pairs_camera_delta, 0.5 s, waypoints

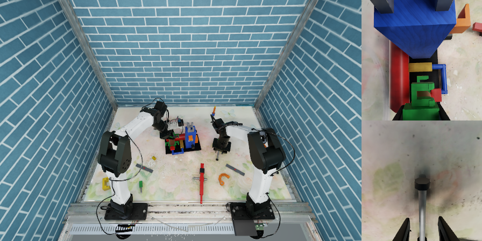R 241 196 929, 1 65 76, 95 23 -21, 33. L -46 88 868, 50 50 71, 13 77 -63, 36. Camera 861, -1 -64 -77

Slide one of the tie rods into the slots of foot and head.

R: position x=+0 y=+4 z=+6 rotation rx=+0.6 ry=-0.2 rz=+0.1 grip=-1 | L: position x=-1 y=+4 z=+3 rotation rx=-0.7 ry=-0.6 rz=+0.2 grip=-36
